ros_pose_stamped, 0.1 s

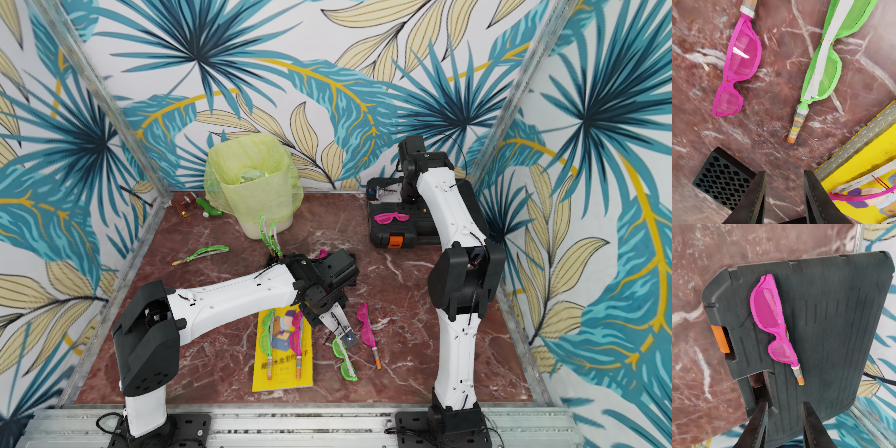R 519 -279 178, 38 -11 -92, 92 -8 39, 25. L 237 -63 88, 9 -22 -97, -57 79 -23, 30. Camera -33 -62 793, 62 -2 -79, -1 -100 1
right_pose: {position: {x: 0.5193, y: -0.2786, z: 0.1777}, orientation: {x: 0.728, y: 0.656, z: 0.106, w: 0.170}}
right_gripper: {position: 0.0248}
left_pose: {position: {x: 0.2370, y: -0.0625, z: 0.0877}, orientation: {x: -0.302, y: 0.946, z: -0.120, w: 0.008}}
left_gripper: {position: 0.0300}

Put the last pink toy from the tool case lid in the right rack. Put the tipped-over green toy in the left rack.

right_pose: {position: {x: 0.5285, y: -0.3058, z: 0.1606}, orientation: {x: 0.659, y: 0.731, z: 0.065, w: 0.164}}
right_gripper: {position: 0.0259}
left_pose: {position: {x: 0.2228, y: -0.0615, z: 0.0864}, orientation: {x: -0.228, y: 0.972, z: -0.033, w: 0.051}}
left_gripper: {position: 0.0310}
